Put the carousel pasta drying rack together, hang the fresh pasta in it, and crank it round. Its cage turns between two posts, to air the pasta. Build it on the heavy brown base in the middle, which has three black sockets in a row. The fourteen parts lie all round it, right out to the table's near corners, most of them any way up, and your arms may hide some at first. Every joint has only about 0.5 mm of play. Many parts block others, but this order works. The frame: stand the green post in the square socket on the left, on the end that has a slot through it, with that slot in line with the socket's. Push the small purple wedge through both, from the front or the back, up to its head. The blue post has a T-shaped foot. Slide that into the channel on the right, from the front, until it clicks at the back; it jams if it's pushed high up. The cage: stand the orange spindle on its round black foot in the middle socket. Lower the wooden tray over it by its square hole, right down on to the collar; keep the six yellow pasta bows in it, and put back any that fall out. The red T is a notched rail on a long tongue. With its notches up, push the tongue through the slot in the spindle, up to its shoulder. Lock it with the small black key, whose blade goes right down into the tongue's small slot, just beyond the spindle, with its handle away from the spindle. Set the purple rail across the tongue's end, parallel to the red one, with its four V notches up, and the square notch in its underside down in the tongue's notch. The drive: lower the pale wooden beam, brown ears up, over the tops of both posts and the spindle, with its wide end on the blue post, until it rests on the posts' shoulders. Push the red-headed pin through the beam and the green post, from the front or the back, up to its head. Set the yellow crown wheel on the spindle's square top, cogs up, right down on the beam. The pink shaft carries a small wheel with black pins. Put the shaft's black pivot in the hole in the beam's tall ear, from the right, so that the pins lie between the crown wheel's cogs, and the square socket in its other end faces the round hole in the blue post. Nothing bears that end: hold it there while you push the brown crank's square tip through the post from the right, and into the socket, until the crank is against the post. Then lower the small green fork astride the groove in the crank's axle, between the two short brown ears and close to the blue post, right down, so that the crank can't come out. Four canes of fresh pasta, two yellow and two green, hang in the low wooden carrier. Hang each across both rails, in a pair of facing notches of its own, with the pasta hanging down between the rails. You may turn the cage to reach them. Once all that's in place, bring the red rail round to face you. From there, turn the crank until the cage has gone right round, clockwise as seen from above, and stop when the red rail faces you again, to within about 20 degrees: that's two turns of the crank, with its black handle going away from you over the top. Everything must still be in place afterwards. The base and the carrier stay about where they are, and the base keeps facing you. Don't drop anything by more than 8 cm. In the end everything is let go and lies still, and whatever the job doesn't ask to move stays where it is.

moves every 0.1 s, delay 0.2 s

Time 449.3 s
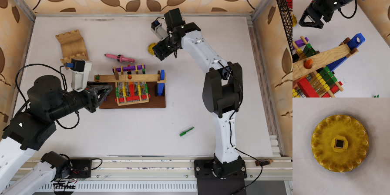C571 R519697376473591532576500565081 L474644310573541554568449447023

L500497501
L501497501
L501497501
L500497501
L501497501
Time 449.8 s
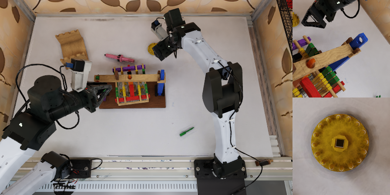C571 R520697376473591532576500565081 L473644311572541555569450448023

L501497501
L501497500
R493503505502504502500 L501497501
R487507508504507503500 L501497501
R483513514506510505500 L501497501
R479518517507512506500 L501497501
R482517512505509505500 L501497501
R485518511503507504500 L500498500
R489516510502505503500 L500499500
